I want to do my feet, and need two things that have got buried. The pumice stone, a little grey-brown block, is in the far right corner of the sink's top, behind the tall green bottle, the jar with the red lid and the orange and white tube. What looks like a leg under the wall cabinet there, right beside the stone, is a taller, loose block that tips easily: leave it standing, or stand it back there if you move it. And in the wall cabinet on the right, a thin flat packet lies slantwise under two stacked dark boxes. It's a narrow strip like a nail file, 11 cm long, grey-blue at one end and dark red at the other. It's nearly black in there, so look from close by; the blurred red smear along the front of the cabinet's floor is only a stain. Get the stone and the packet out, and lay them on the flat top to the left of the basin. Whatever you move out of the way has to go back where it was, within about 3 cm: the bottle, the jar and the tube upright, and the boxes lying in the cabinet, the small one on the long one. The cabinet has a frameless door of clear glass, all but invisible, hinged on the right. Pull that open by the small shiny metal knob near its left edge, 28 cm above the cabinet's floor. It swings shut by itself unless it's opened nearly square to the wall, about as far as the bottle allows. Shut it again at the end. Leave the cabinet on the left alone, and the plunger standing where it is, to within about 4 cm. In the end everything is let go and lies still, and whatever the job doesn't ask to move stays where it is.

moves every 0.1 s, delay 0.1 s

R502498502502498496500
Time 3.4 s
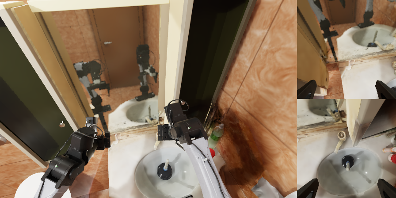C545 R528648334499588548600500501092 L440647336498554584600502502092

R504496504504495493500
R506492507507492487500
R509489509510489482500
R511486511512488478500
R514483511514488477500
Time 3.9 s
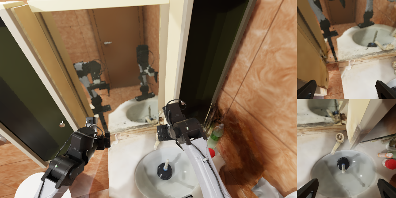C545 R529648336505585552599487511092 L440647336498554584600502502092

R515480512515487476500
R516479512516487476500
R515478513516487476493
R514477513516487476493
R513476514516487476491
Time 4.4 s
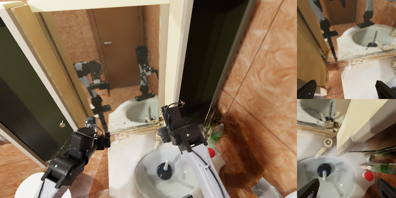C545 R533644339515574566588460525086 L440647336498554584600502502092

R513475515517487476494
R512475515517487476492
R513473515517487476494
R513472515518487476491
R514471515518488476494
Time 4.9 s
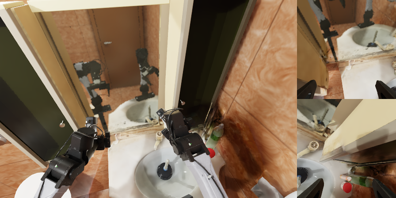C545 R535640344518559579567434534073 L440647336498554584600502502092

R514470515518488477492
R512468515518487477494
R510468515519486478493
R507469515518485478500
R504468515518483479500
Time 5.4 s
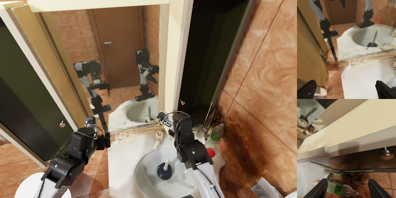C545 R541636348519541589541414531062 L440647336498554584600502502092

R503467515519482479500
R501467513519482478500
R499466512519481478500
R498464512519480478500
R498464511519480478500
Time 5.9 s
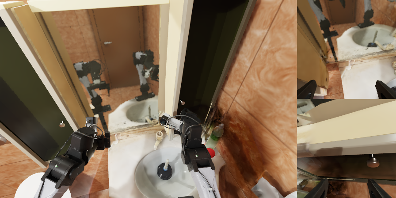C545 R545632353511525596513404523062 L440647336498554584600502502092

R495469507516484484500
R490474503513488490500
R489479500510492495500
R493483499508495497500
R495486498507496499500
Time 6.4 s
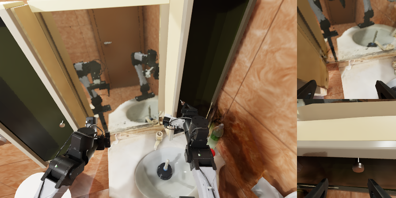C545 R545627356503515599498401515062 L440647336498554584600502502092

R496487498506497499500
R497489497505498500500
R499491497504499500500
R500495498
hold
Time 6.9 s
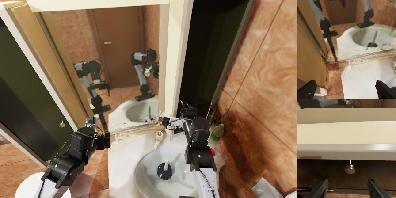C545 R544624355499509600497400509062 L440647336498554584600502502092

R502502501
R501503501
R501502501
R500502501
R500502501
R500502501
R500502501
R500502501
hold
R502502508
R503502516
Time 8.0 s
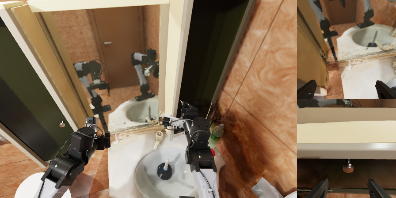C545 R544624355499509600497400509062 L440647336498554584600502502092

R504501523
R504495525
R503486521504501500500
R503482518505501500500
R502481511505501500493
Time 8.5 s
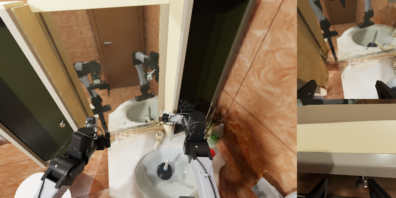C545 R544630365499515599497401515062 L440647336498554584600502502092

R502480505505501500493
R501481501505501500486
R501483501504501500486
R501485501504501500486
R501488501502501500486
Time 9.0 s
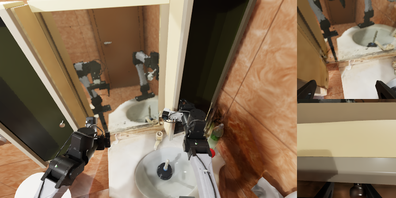C545 R545627366500511599497401511040 L440647336498554584600502502092

R502491500502501500486
R501494500501500500486
R501498500500500500486
R500499500500500500486
R500501500499500501489
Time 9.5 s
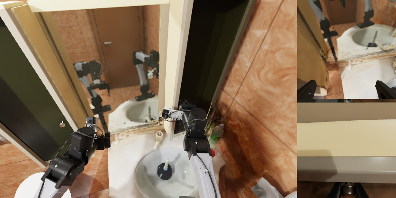C545 R545624366500509600497400509020 L440647336498554584600502502092

R500501500499500500493
R505500489500500500493
R510499478500500501493
R519498466
R525498457
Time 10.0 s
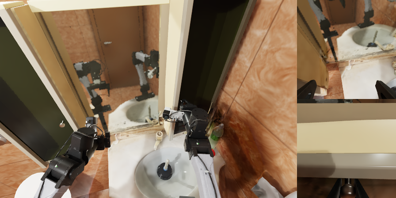C545 R546624363497510599498401510020 L440647336498554584600502502092

R528497456501501500490
R531497460
R534497464502502499490
R534498467503503498490
R538498469503504498490
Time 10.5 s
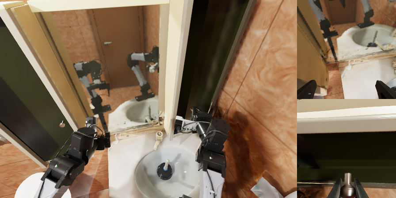C545 R557623348493511599500401511020 L440647336498554584600502502092

R541497472503504497490
R538498476503503497490
R540498480503503496490
R542498484502502496490
R543498485502501496490
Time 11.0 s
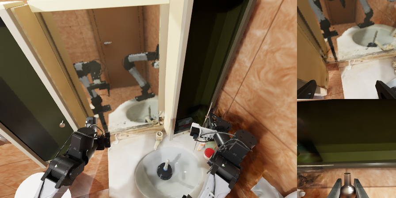C545 R572622339495508600501400508020 L440647336498554584600502502092

R545496486502501496490
R546497489502502495490
R545497492502502495490
R536497494502504495490
R534499498501505495490
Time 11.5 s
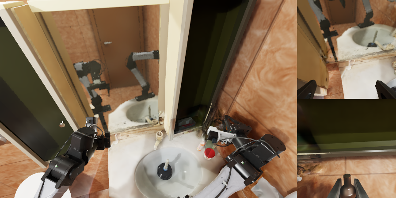C545 R587621336491506599502400507020 L440647336498554584600502502092

R532501500501505496490
R532501501500505496490
R531501502500505496490
R527501502500506496490
R523502502500506497490
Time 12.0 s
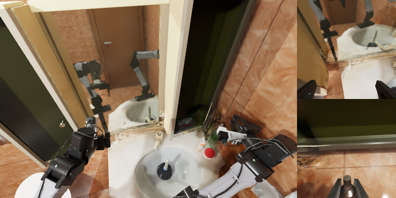C545 R595621337491506599501400506020 L440647336498554584600502502092

R521502502500505497490
R521502502500505497490
R520502502500504497490
R520502502500505498490
R519502502500506498490
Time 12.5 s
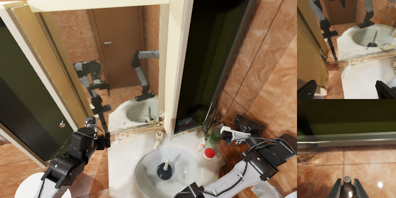C545 R598621337490505599501400505020 L440647336498554584600502502092

R517502501500507498490
R516502501500507498490
R516502501500507498490
R516502501500507498490
R516502501499507498490
R517502501499507498490
R516502501500507498490
R516502501499508498490
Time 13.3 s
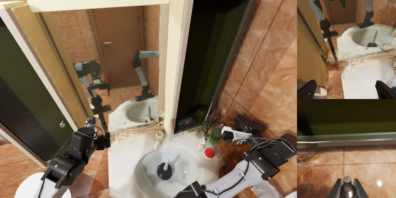C545 R598621337489505599501400505020 L440647336498554584600502502092

R516502501499508498490
R516502501499508498490
R515502501499508498490
R515502501499508498490
R515502501499508498490
R515502501499508498490
R515502501499508498490
R515502501499508498490
R515502501499508498490
R515502501499507498530
R515502501499507498530
R510502501500505499519
R499503499
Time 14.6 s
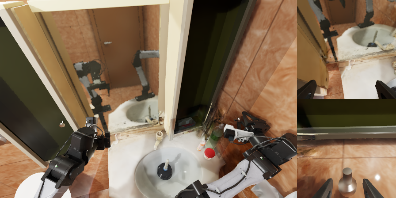C545 R604621338499506600498400506048 L440647336498554584600502502092

R494502499
R492504499500496503500
R492504487500497503508
R492503474500497503508
R488504462499499506507
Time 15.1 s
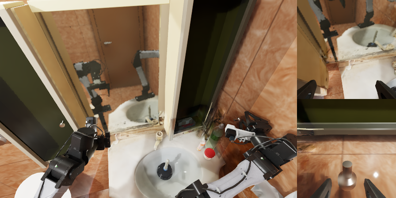C545 R606620335502505600497400505055 L440647336498554584600502502092

R479505459499500509500
R475507467499498510500
R468513478499501516500
R465519487499504522500
R462523494499508526500
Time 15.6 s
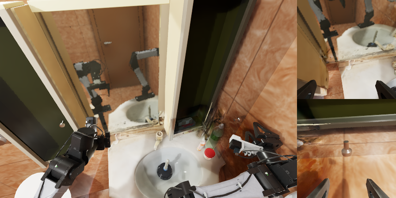C545 R601621321509507599506400506058 L440647336498554584600502502092

R466521497498512528500
R472522501498514530500
R476526504498515532500
R479530506497517534500
R482530506497518534500
